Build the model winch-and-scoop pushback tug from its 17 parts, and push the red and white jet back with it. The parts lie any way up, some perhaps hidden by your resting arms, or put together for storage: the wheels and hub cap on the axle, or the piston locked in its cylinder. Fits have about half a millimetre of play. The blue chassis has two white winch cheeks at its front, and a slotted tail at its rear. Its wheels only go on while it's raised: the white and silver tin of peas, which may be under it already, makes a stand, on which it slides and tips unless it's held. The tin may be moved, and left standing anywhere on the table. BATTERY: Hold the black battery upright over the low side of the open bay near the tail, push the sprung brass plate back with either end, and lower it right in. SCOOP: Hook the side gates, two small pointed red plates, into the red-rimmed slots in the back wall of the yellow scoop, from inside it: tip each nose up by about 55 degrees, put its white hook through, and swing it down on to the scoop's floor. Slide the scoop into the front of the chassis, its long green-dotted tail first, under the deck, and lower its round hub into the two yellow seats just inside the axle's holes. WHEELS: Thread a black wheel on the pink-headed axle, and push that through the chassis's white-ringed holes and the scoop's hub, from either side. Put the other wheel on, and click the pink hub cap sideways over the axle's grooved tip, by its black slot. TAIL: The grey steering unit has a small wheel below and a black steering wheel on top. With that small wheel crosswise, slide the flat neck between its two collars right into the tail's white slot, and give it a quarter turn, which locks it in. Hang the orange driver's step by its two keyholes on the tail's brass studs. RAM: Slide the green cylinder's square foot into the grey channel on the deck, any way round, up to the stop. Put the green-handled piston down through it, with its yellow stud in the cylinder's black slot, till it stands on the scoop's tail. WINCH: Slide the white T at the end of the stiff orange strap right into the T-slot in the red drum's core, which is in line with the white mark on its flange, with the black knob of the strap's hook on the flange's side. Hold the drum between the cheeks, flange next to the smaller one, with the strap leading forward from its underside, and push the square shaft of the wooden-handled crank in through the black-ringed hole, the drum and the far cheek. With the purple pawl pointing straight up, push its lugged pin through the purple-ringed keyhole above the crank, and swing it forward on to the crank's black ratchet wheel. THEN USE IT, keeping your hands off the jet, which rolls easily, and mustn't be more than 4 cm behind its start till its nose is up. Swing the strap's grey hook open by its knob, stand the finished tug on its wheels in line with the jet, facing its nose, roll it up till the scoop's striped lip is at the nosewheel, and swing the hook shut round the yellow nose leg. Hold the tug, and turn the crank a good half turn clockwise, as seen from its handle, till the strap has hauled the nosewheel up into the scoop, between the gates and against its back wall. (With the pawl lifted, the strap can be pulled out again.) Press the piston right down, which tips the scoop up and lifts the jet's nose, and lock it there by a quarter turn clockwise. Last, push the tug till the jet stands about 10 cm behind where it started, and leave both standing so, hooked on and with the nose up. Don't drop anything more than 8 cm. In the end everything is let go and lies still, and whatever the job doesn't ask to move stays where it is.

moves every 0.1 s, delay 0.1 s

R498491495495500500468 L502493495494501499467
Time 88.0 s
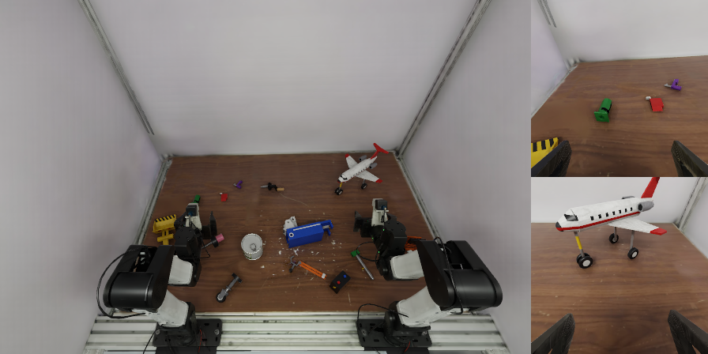C551 R586704374502534594600498499092 L428698371490522597599509508093

R496482490490500500468 L504485490488501498467
R493466483482500501483 L508470483479502496483
R490461477474499501500 L510467479470503495500
R490471466463500501500 L513481470458503494500
R491486455453501501500 L515497459447504494500
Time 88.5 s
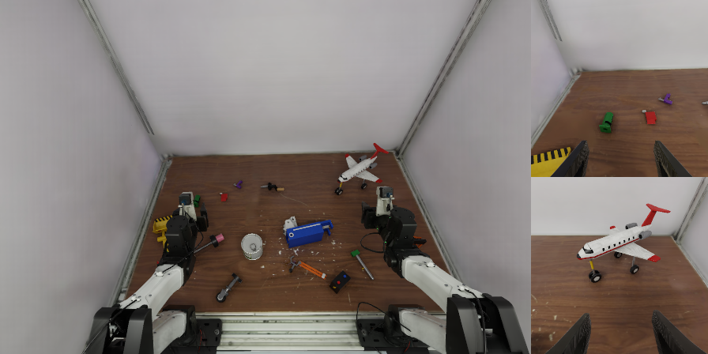C551 R583684373500538593600498501061 L429679370491528596599507507060

R490493447448501501500 L516498451442504494500
R491485442448501501500 L516487445442503494500
R491479441450501501500 L516479442444501495500
R492481440452501500500 L515483439445500496500
R494491442457501500500 L511494440451500497500
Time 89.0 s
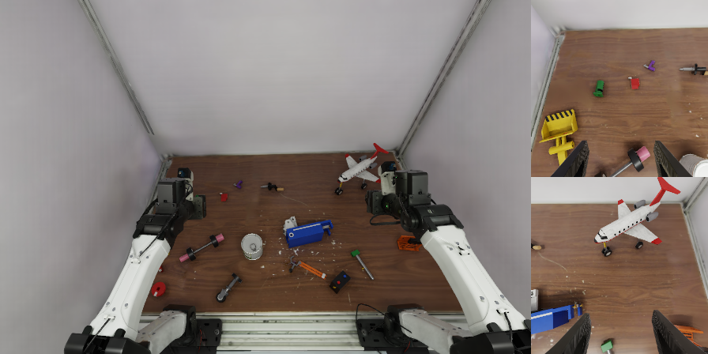C551 R579665364498574567600501503061 L434664363498571571600502501060

R496493446463501499500 L507500443457499498500
R499501457473501499500 L503505454469499499500
R500504468482501499500 L502505467481499499500
R501507477488501499500 L501505476489499499500
R500504486493501500500 L502502485494499499500
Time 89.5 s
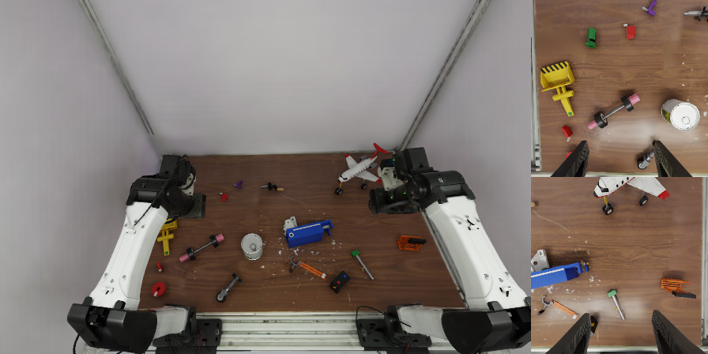C551 R577662351499592539600501502061 L437662350499593537600501501060

R499501492496500500500 L502499491497500499500
R499499495 L502498494
R499498497 L502497496
L501496498
L501496499
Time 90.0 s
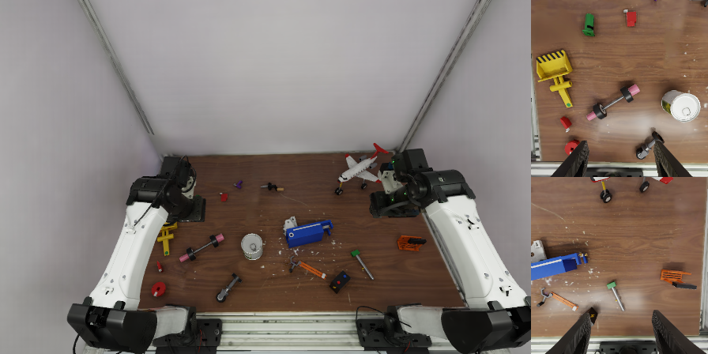C551 R577662349499594535600501501061 L437663347499594534600500501060

L500497500
hold
hold
hold
L509507498503500500531
L518516496506500500531
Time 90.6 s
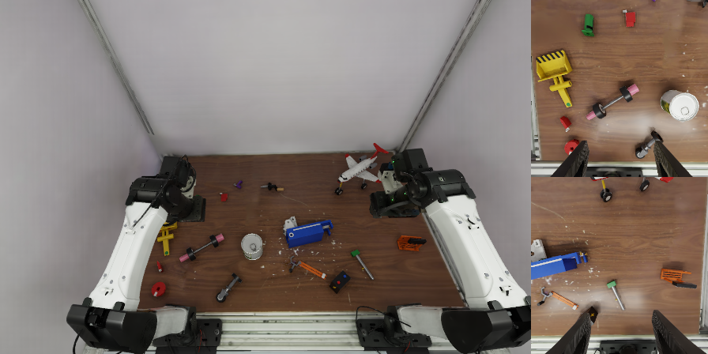C551 R577662349499594535600501501061 L437662347500594535600500501067

L526526494508499500517
L526531497509497501500
L526531502512495501500
L515521507510494501500
L515520508511493500500
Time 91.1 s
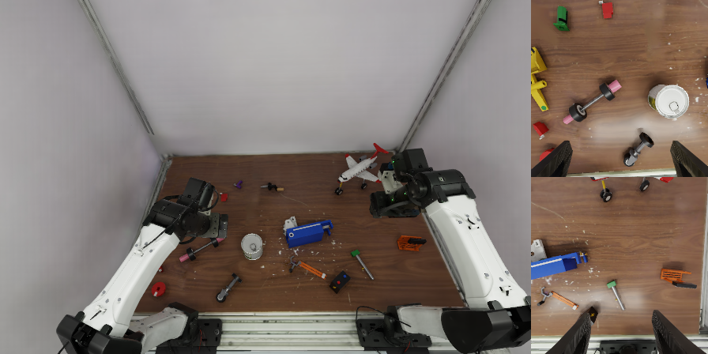C551 R577662349499594535600501501061 L451674341503591541600499495091

L517520508513493500500
L524529503513494501500
L518522504511494501500
L517520507512492500500
L519521507513492500500
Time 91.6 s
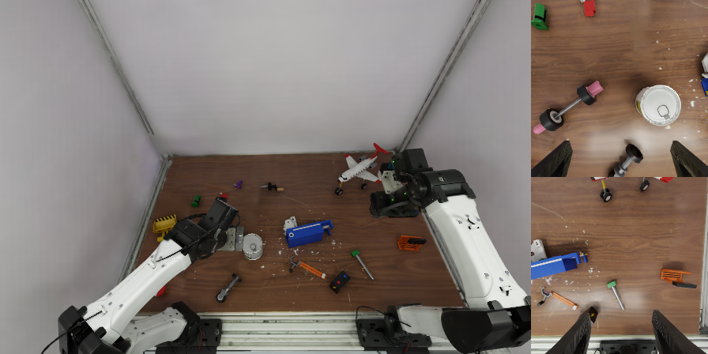C551 R577662349499594535600501501061 L460682339503587550600499497091

L523528503514493500500
L517522504512494500500
L516521507512493500500
L516521508512493500500
L517524505511494501500
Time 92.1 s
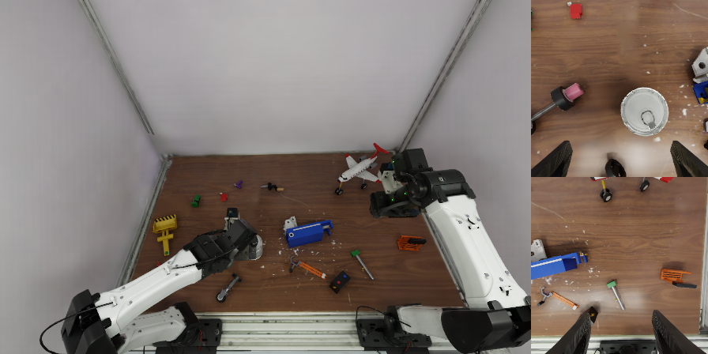C551 R577662349499594535600501501061 L470691337503580559600498497091

L514522504510494501500
L509515506510493501500
L506512506509494501500
L503512505508494502500
L501512504506495502500
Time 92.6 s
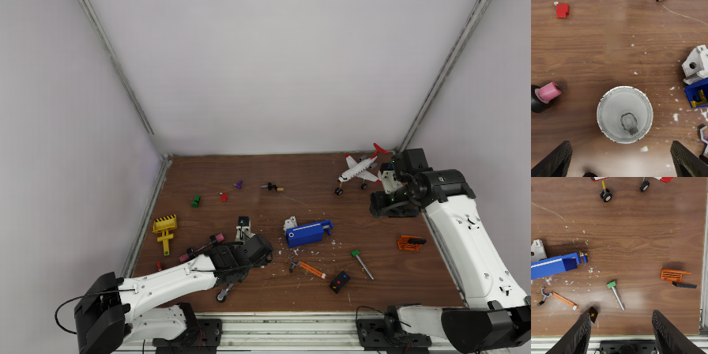C551 R577662349499594535600501501061 L477696337503576565600498498091

L499513503506496503500
L498512503505496503500
L498513502505497503500
L499513502505497504500
L497512502504497504500
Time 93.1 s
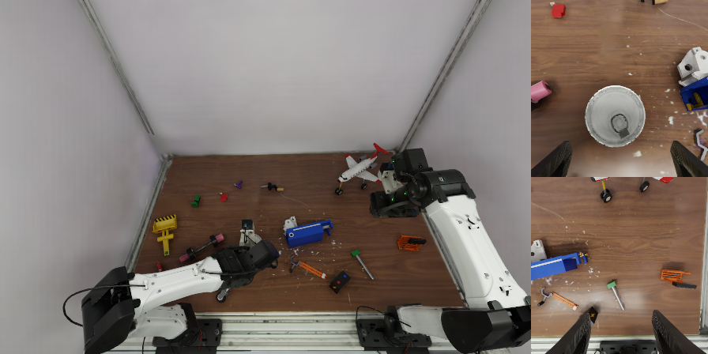C551 R577662349499594535600501501061 L479699337503574568600496500091

L495509503504497504500
L492507504503497504500
L492507503503497504500
L491508503503497504500
L491508502502497505500
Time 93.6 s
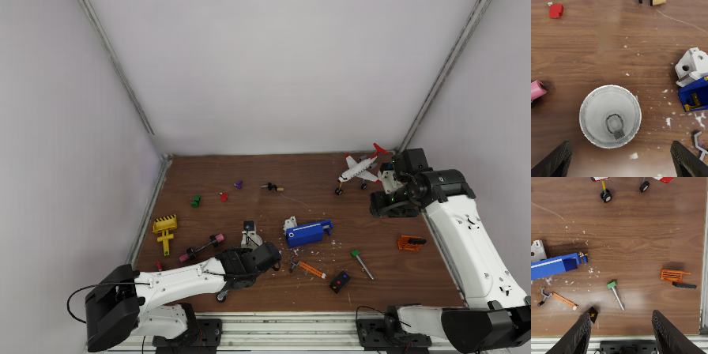C551 R577662349499594535600501501061 L481699337503573569600496500091

L492507502502498504500
L496503501501499503500
L497501501
hold
hold
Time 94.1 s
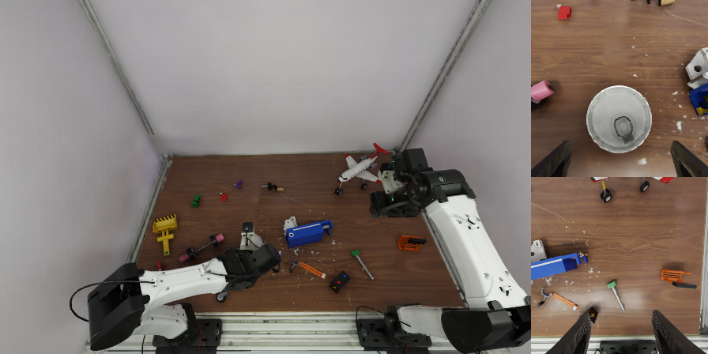C551 R577662349499594535600501501061 L478701337499571570600500502091

hold
L500507507
L499512512
L500514513
L500512513
L504509512
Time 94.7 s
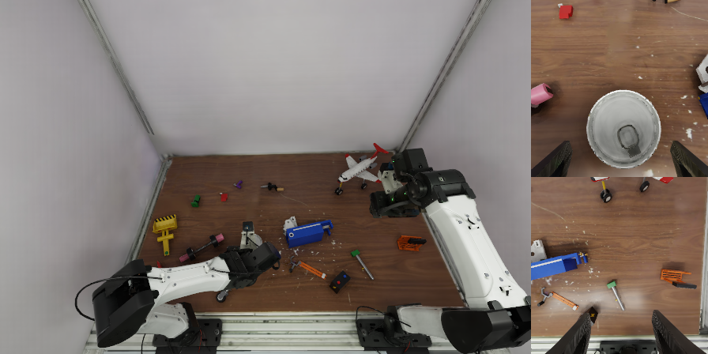C551 R577662349499594535600501501061 L477705340496571571600502504091

L505508510500502498500
L504508508499502498500
L504508506499502498500
L503507507498502498500
L503508507498502498500
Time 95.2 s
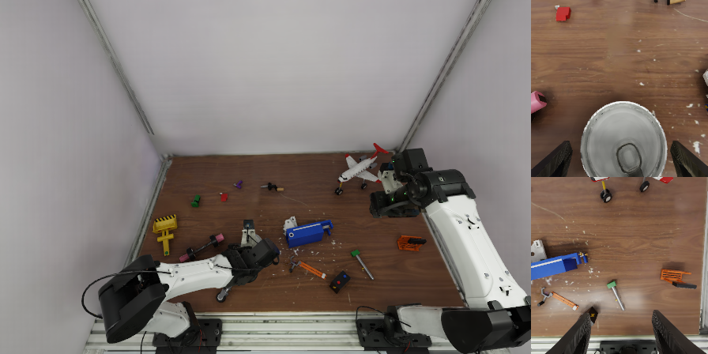C551 R577662349499594535600501501061 L477707344496570571600502504091

L503507506498502498500
L504506503498502498500
L504504501498502498500
L503503500498502498500
L503503500498502498500
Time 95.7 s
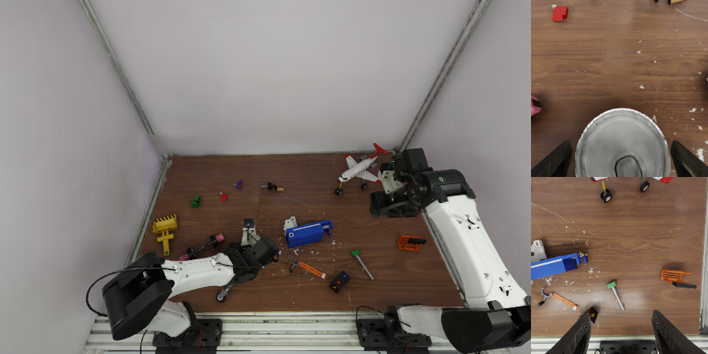C551 R577662349499594535600501501061 L478708345496570572600502503091

L502503500498502498492
L502502500498501499492
L501501499499501499484
L501500499499501499484
L501500500500501500484
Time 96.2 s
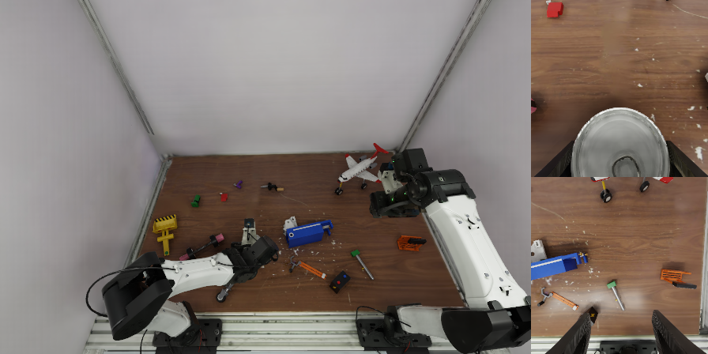C551 R577662349499594535600501501061 L478709345498571570600501502074

L500500500500500500484
L500500500500500500492
L500500500500500499492
L500500500500500500492
hold
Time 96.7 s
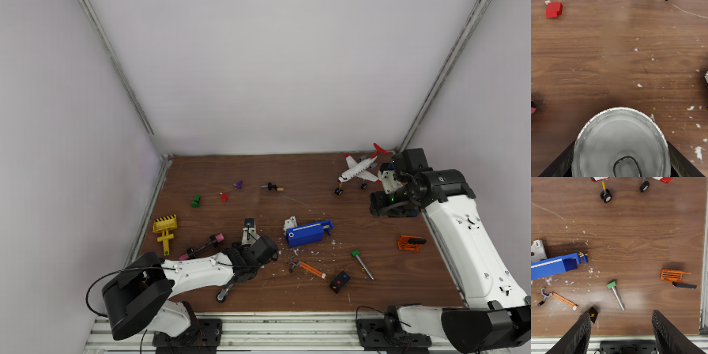C551 R577662349499594535600501501061 L478709345498571570600501502074

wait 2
L500490500
L500481500
L497465503
L495449507
L484446524504499498490
L472453536504499499490
L457471548503500501490
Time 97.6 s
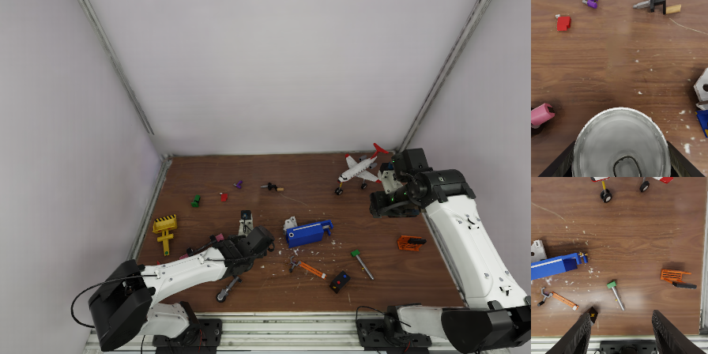C551 R577662349499594535600501501061 L475699348499573569600499503074

L453482553502503502490
L457483559504506500490
L463481565507508499490
L466480570508509498490
L466477574510510498490
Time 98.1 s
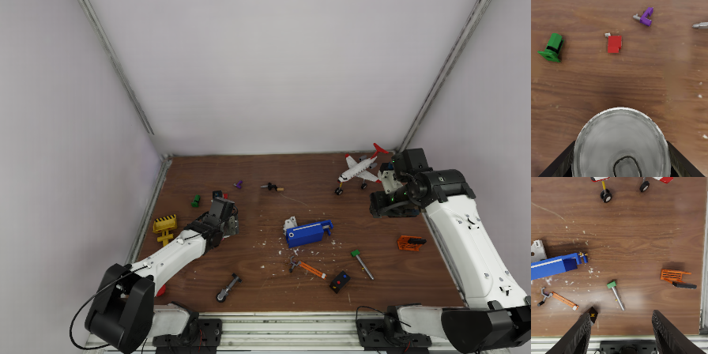C551 R577662349499594535600501501061 L449700365492578563600503509074

L465474576512509498490
L463473576512509498490
L462473576512509499490
L459473576512508500490
L457474576512507500490
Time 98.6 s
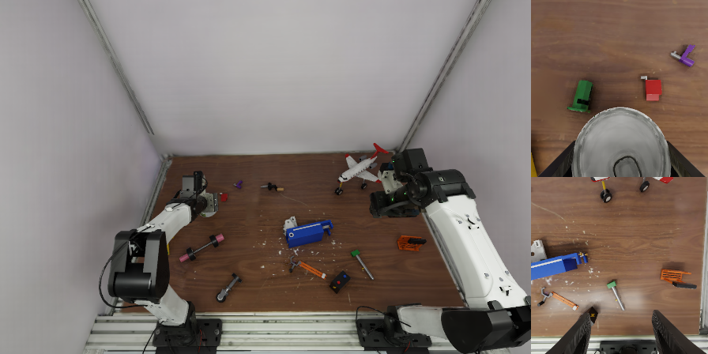C551 R577662349499594535600501501061 L429701388496578562600500507074

L456475574511507501490
L455477573510506501490
L454479569508506501490
L457487563507505501490
L460494556506505501490
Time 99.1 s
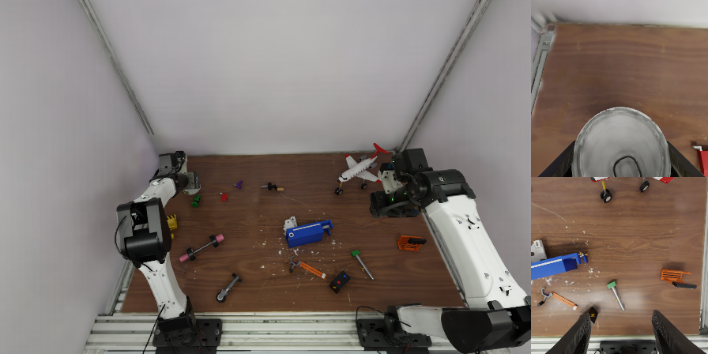C551 R577662349499594535600501501061 L405700417497574567600500505074

L474505540505505500490
L487511528504505500490
L498503517504504500490
L503491516506504501490
L502480516508503501490
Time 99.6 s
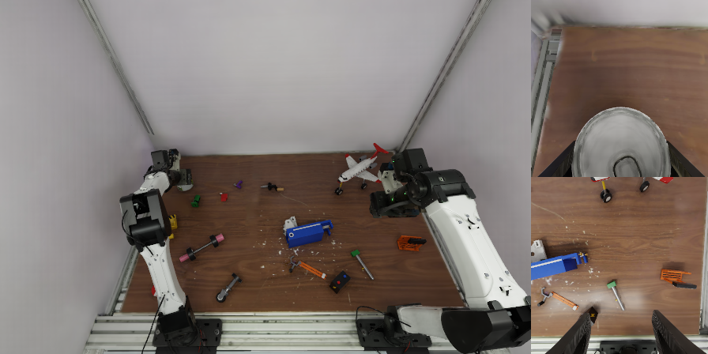C551 R577662349499594535600501501061 L397709424499576565600499503074

L502480516508503501490
L502480516508502501490
L502480516508502501490
L501482514507502501490
L501486511506501501490
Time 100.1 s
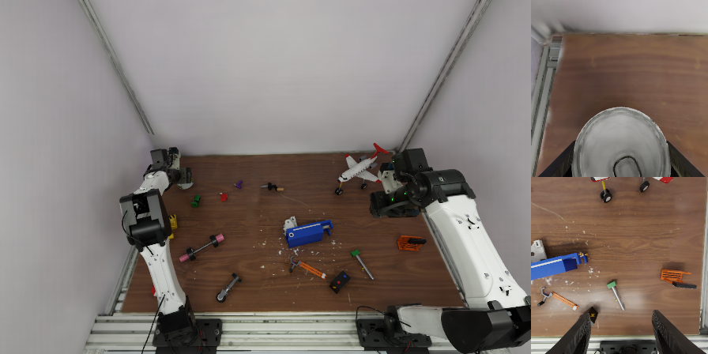C551 R577662349499594535600501501061 L397706426499574567600499502074

L502492507504501501490
L501497504
hold
hold
hold
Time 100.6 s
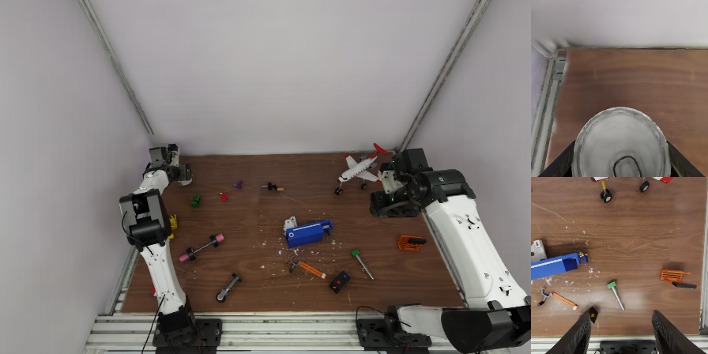C551 R577662349499594535600501501061 L397704428499571570600500501074

hold
L500507499
L500511499
L500515498
L500518496
L501521494
L502521493498500499490
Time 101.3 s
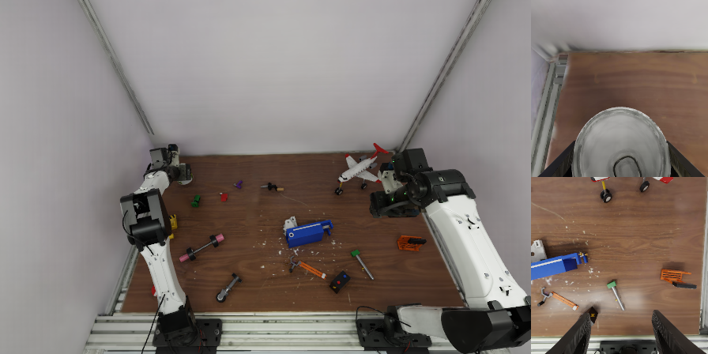C551 R577662349499594535600501501061 L396705429499570572600501501074

L502520493
L502519494
L501517495
L501514495
L502512494
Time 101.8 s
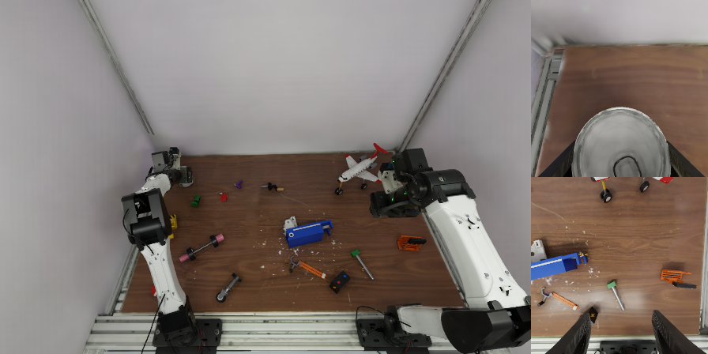C551 R577662349499594535600501501061 L397708429499570572600500501074

L502511494497500499490
L502511494497500499490
L502509494497500499490
L502509494497500499490
L501509494497500499490
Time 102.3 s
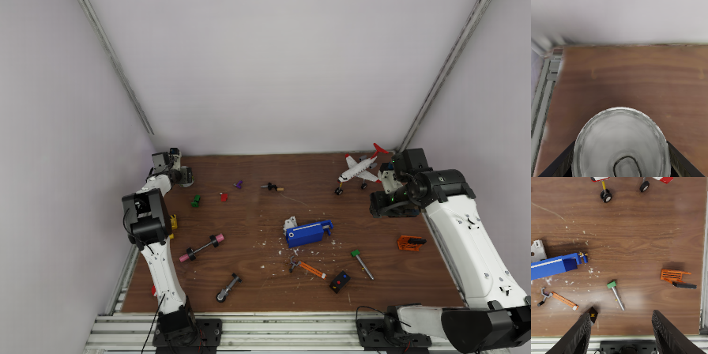C551 R577662349499594535600501501061 L397709429499569573600501501074

L501509493496500499490
L502509493496500498490
L502509493496500499490
L502509493496500499490
L502509493496500499490
L502509493496500499490
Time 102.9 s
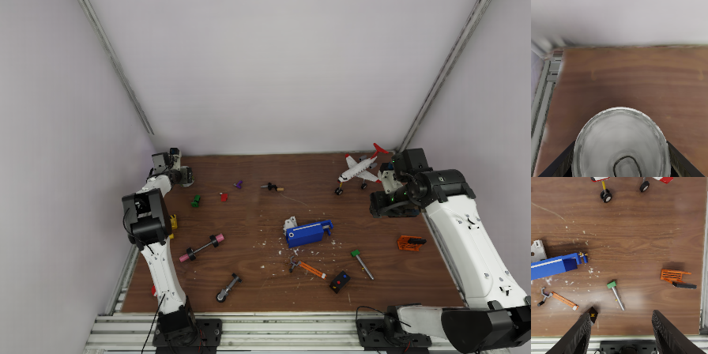C551 R577662349499594535600501501061 L397709429499568573600501501074

L502508494496500499490
L501506495497500499490
L501504497
L500502499499500500490
L501500501
L500500500500500500514
L500500500500500500513
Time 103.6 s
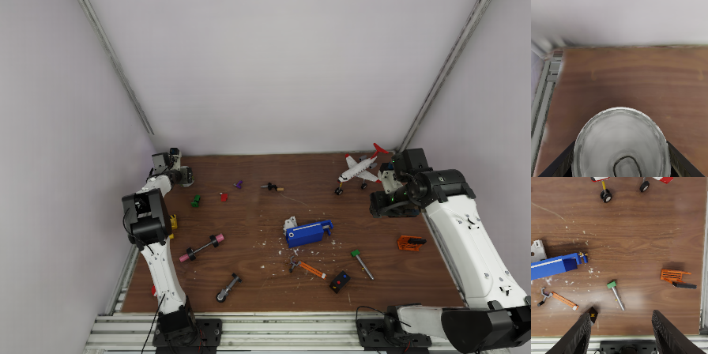C551 R577662349499594535600501501061 L397709429499568573600501501075

L499499501501500500509
L497488509505500502500
L496483513507500502500
L496483513507500502500
L496483513507500502500
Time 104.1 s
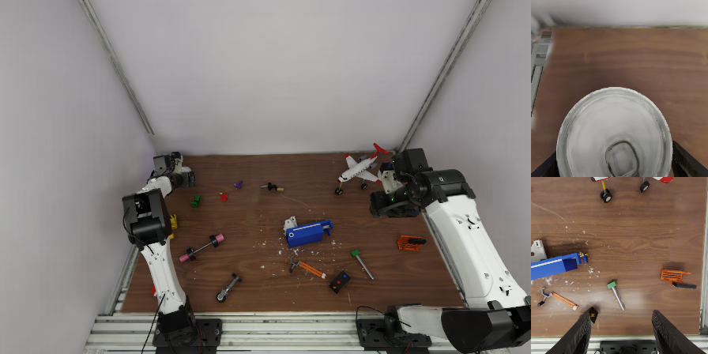C551 R577662349499594535600501501061 L398713426501572569600499501086

L497485512506500502500
L498489508504500502500
L499495504
hold
hold
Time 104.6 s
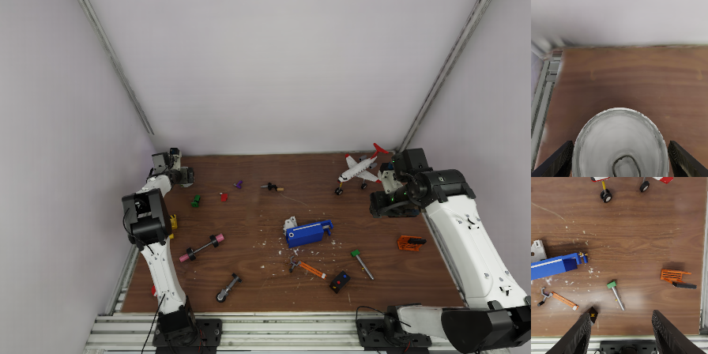C551 R577662349499594535600501501061 L397709429499568573600500500086

hold
L499502499
L499502499
L499502499
hold
L499502499
L499502499
hold
L500495493
L500489486
L507480475499502500500
L513470464499504501500
L530463460499509503492
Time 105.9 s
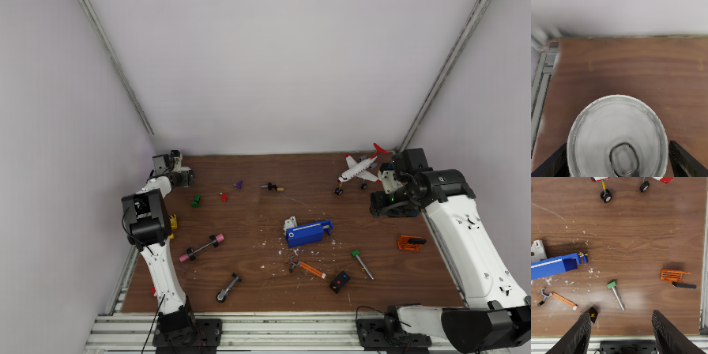C551 R577662349499594535600501501061 L398710425500571571600501500086

L546462460499514504492
L562474459496519505484
L575487456493524505485
L579495453491525505490
L575496451490525505500
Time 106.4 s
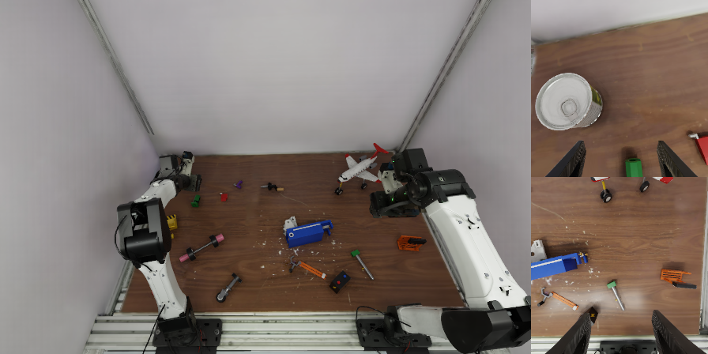C551 R577662349499594535600501501061 L417700412508573568598507481065

L573494451490524505500
L572493450490523506500
L571495448490523506500
L568497446489522507500
L565498446489522507500
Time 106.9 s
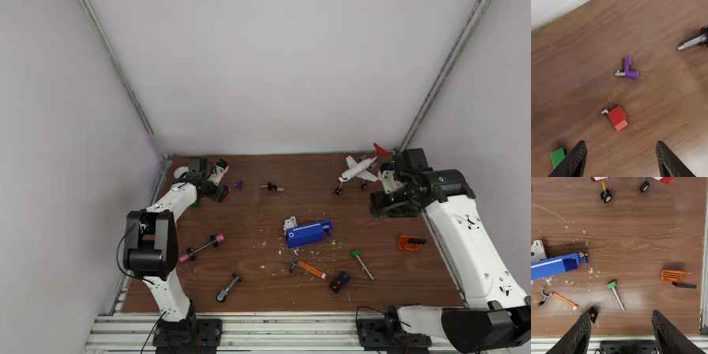C551 R577662349499594535600501501061 L448698397522581555586511449064

L564499445489521508500
L562498445489521508500
L562495447489521508500
L561490451490520507500
L561489453491520507500
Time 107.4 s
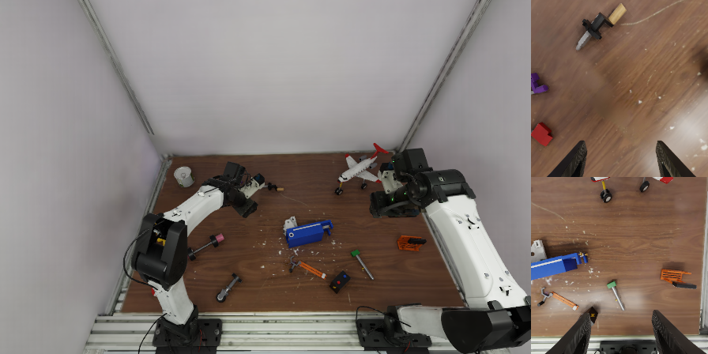C551 R577662349499594535600501501061 L481697378530589535561510422064

L559497452489520508500
L558506449486520510500
L556508449486520511500
L554506449486520511500
L544504454488517510500
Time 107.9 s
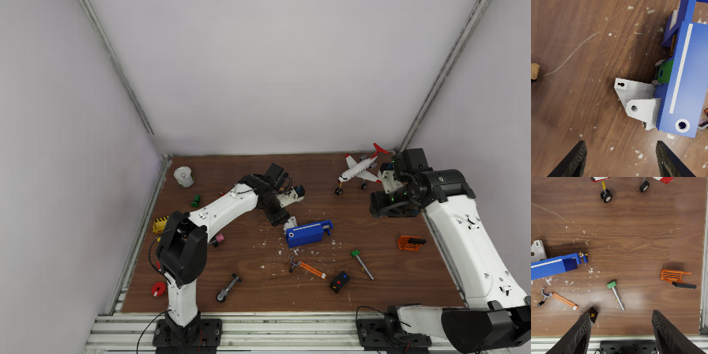C551 R577662349499594535600501501061 L511694363531593518534506406064

L533504460489514510500
L511506471491508508500
L497506481492503507500
L489505486494500505500
L491503490495500504500
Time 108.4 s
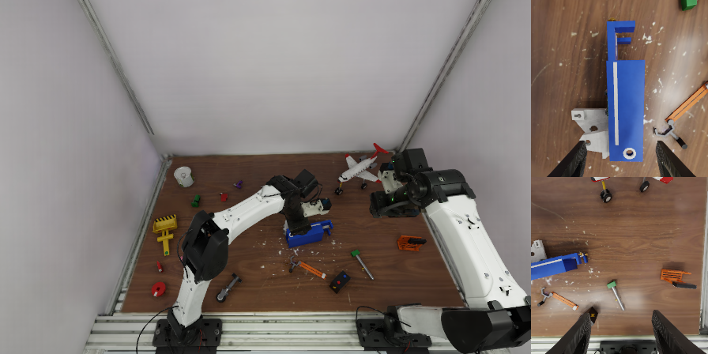C551 R577662349499594535600501501061 L522694355528596509522503402064

L492503492496500503500
L493503492496500503500
L495502494497500502500
L496501495
L498501497
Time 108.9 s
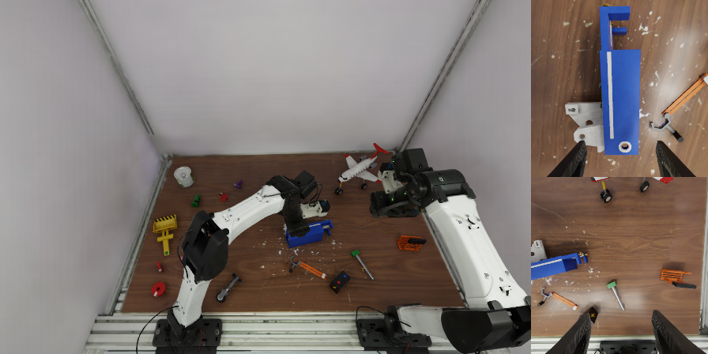C551 R577662349499594535600501501061 L520695353525597506522500402064

hold
hold
hold
L502509500
L504516501
L505519502
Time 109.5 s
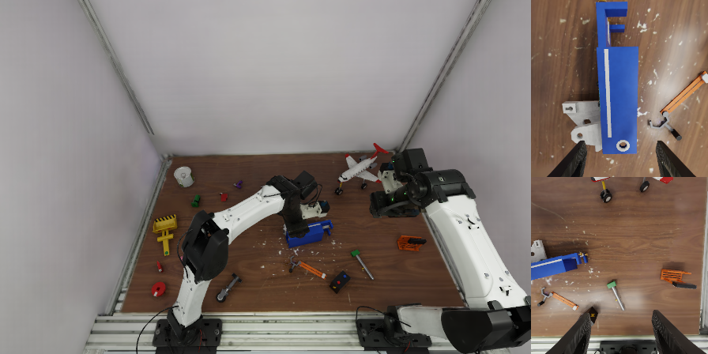C551 R577662349499594535600501501061 L519696352524597505522499402064

L507520504
L507519505
L507518504
L506516503
L506513503
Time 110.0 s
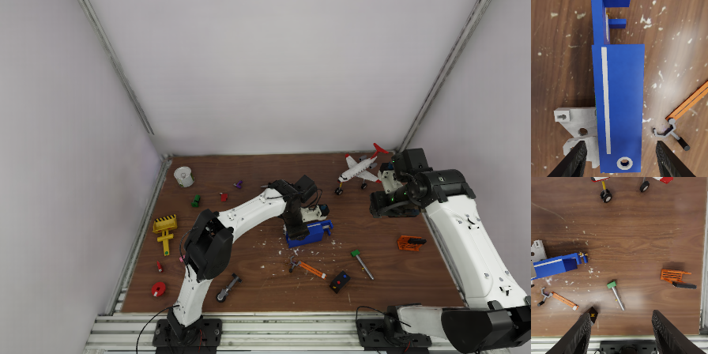C551 R577662349499594535600501501061 L520702353524597505522499402064

L506513503
L506514503
L505514502
L504512502
L503509501
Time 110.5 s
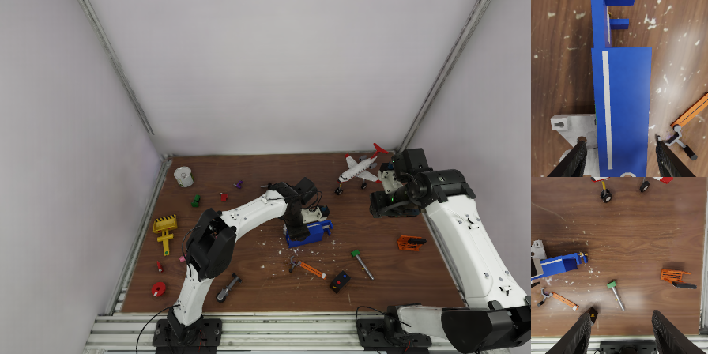C551 R577662349499594535600501501061 L521704354524597505522500402064

L503506501
L502506501
L502506501500499499492
L502506501500499499492
L502505500500499500484
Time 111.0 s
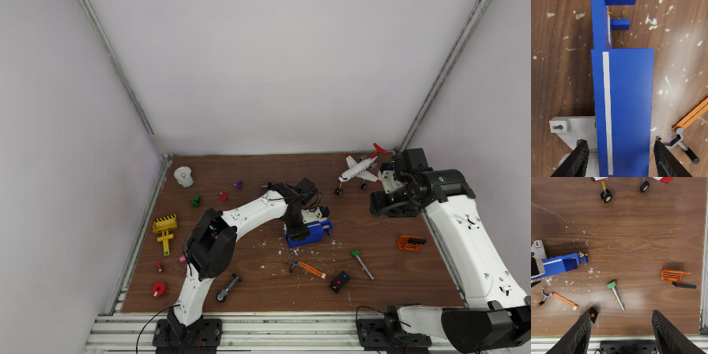C551 R577662349499594535600501501061 L521705354525597505522500402058

L502502501500499500484
L502501501501499500484
L501500501501500500484
L501500501501500500492
L501500501501500500492
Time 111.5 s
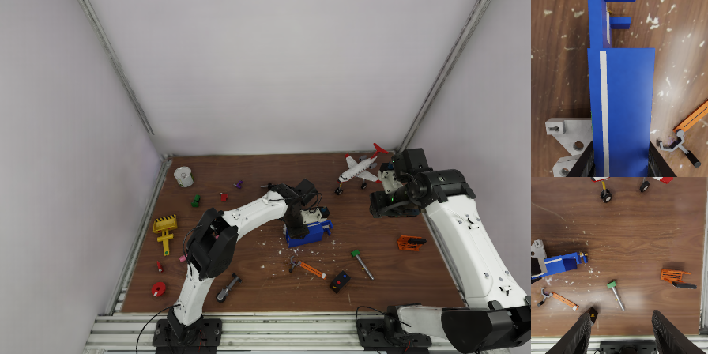C551 R577662349499594535600501501061 L521706354525597505523499403043

L501500501501500500492
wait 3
L500491500
L500481500
L496465497503506497490
L492449495506511493490
R487499498499498505532 L486436490512520487490
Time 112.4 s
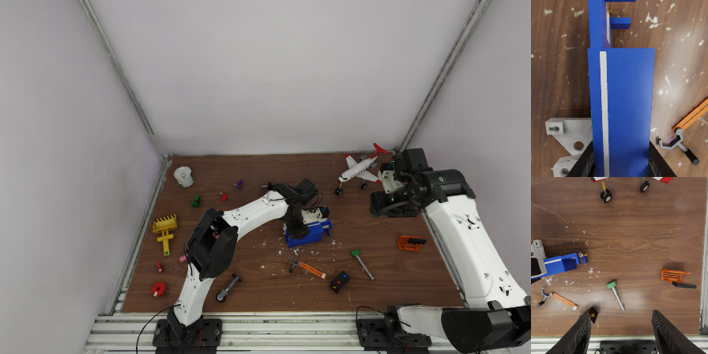C551 R577662349499594535600501501061 L521705353524597504520500402043

R474497497497496510532 L481421486517527481490
R453494493494493518517 L479414484521533476490
R438491491491491525500 L482415489523536473490
R428490487489490530500 L485421489524538473490
R423490484487489532500 L487426486524539474490
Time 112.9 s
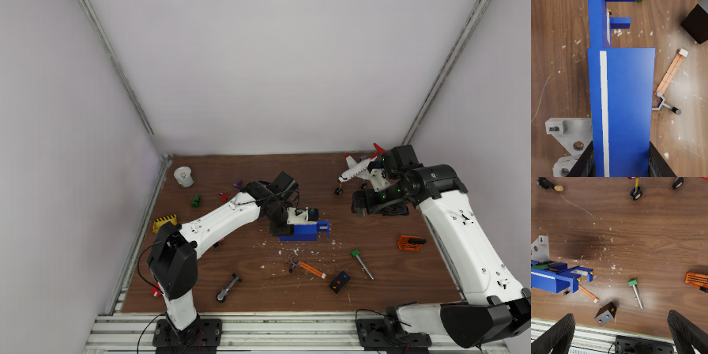C551 R564660348481593531598516510092 L512685348542590510492515401043

R421489483487489534500 L487428483524540474490
R420487483486489535500 L487426480524541473490
R421484486488489535500 L489431480522537475490
R421483488488489535500 L490438477519533477490
R431485491489490531500 L496453478513524483490
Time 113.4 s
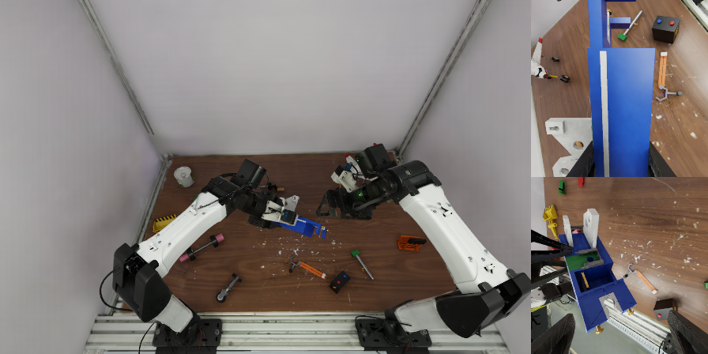C551 R535656342444582512582554519092 L505667346566575508461542418043

R442488493490492526500 L499462481508517486490
R463491497493495518500 L502466485506511489490
R479494499496497512500 L501468488505508490490
R490496500498499507500 L500468491504505490490
R494499499498499504500 L500468491504504490490
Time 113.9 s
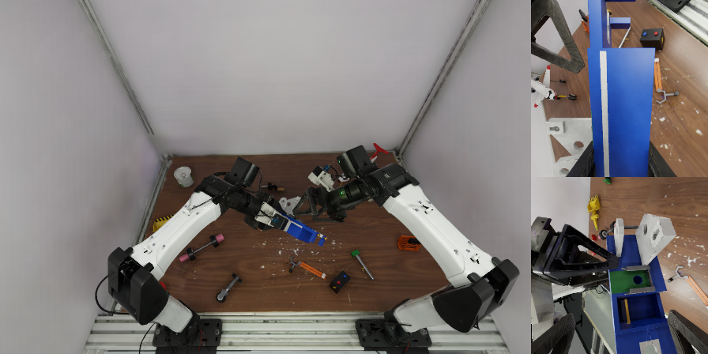C551 R518653340426567500566573519092 L504664343571571502453549427043

R496500499498499503500 L501471492503504491490
R497501498498499502500 L502478493502503493490
R497502499 L502490496500502496490
R498502499
L500505501
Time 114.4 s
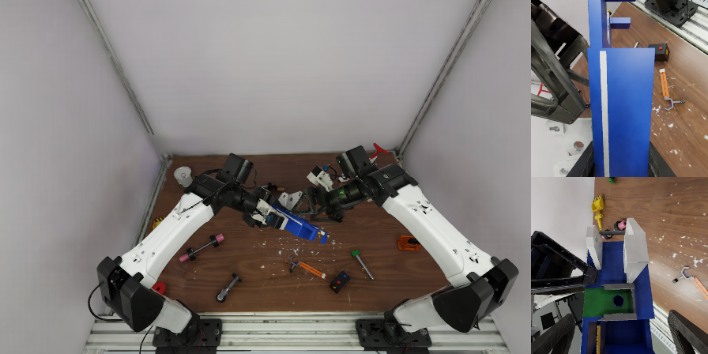C551 R517653340424565499563575518092 L504654340577564502455556431043

L499505501
L500505501
L500505501
L500505501
L500505501
L500505501
L500505501
L500505501
L500504501
L500503501
